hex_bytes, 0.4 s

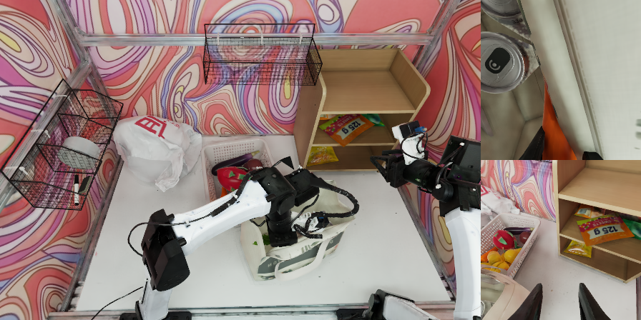R 360 533 458, -39 43 81, 90 1 43, 34. L 109 691 299, 19 98 -8, 7 -10 -99, 28. Camera 872, -1 76 65, 100 1 0

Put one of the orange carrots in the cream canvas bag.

8008008008008008009EE7A47BA97B80479D8A1CD1
